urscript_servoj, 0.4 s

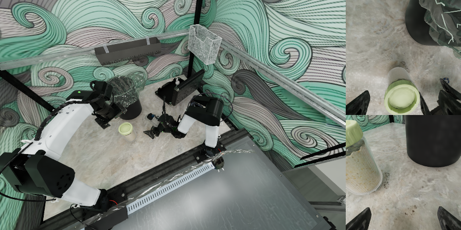R joints 41 104 26 55 -5 2, 302 -17 51, 63 67 -39, 71 -71 -7, 94. L joints -29 99 94 -68 -5 -51, 340 132 188, 30 -7 -95, 35 -92 18, 96. Camera -119 0 720, 53 -24 -81, -42 -91 0
servoj([0.7163, 1.8143, 0.4563, 0.9557, -0.0794, 0.0410]) # right
rq_move(3) # right
servoj([-0.5028, 1.7279, 1.6350, -1.1838, -0.0842, -0.8838]) # left
rq_move(0) # left

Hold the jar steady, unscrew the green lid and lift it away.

servoj([0.7840, 1.8567, 0.3989, 1.1999, -0.1870, -0.0222]) # right
rq_move(1) # right
servoj([-0.5478, 1.8339, 1.8312, -1.4530, -0.0226, -0.9954]) # left
